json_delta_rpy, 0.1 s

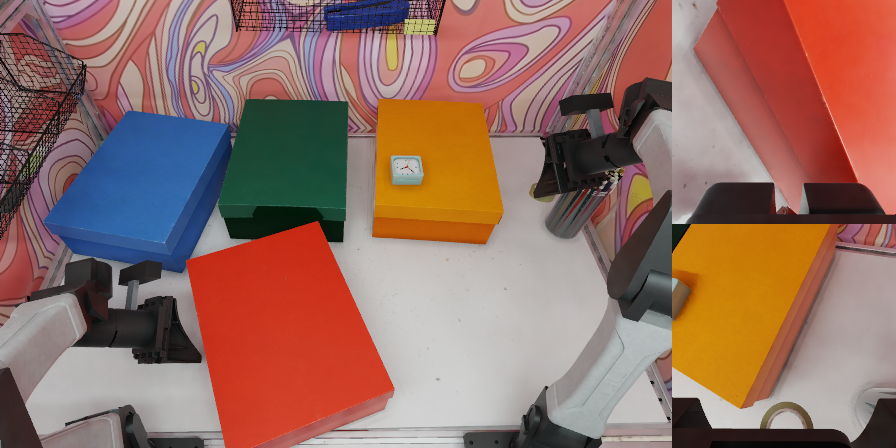R 411 -402 169, 49 35 -80, 34 -92 -19, 41. L 149 233 56, 24 -66 -71, -20 -75 63, 0. Camera -110 3 768, 60 -1 -80, -2 -100 1

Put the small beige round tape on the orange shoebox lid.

{"right": {"position": {"x": 7.2, "y": 7.0, "z": 1.5}, "rotation": {"roll": 0.0, "pitch": -0.8, "yaw": -0.4}, "grip": 0.40}, "left": {"grip": 0.01}}
